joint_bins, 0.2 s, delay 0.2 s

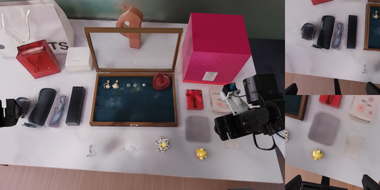R joints 1 68 71 -79 -2 -11, 225 -301 199, 25 5 -97, 20 -98 1, 86. L joints 12 76 97 -84 6 11, 272 352 300, 46 0 -89, 0 -100 0, 95. Camera 24 -13 807, 48 -3 -88, -7 -100 0

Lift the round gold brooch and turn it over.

148 133 104 141 129 135 208 128 128 128 128 128 128 255
